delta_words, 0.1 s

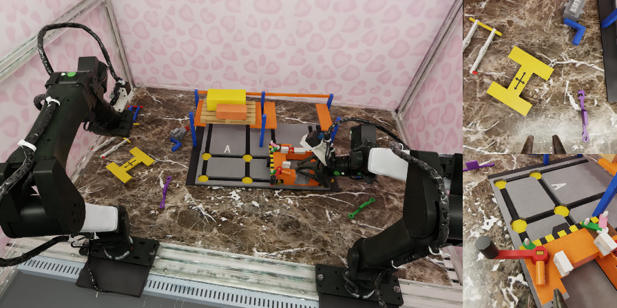R 203 634 528, -76 52 38, 45 0 90, 19. L -292 538 567, 7 91 42, 99 0 -16, 15. Camera 746, 0 74 67, 100 0 0

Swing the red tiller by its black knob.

R left 13 up 2 away 6 tipnear 2 ccw 4 tipright 6 open 12 L right 0 open 1
